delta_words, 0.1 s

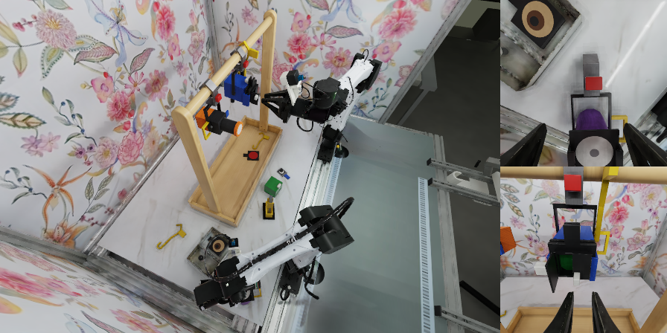R 52 457 577, -91 1 41, 41 -3 91, 21. L -46 793 96, -2 98 17, 99 -1 13, 90. Camera 883, -1 83 56, 100 1 0

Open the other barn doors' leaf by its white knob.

R left 10 up 6 near 2 ccw 1 open 1 L right 0 tipaway 0 open 1
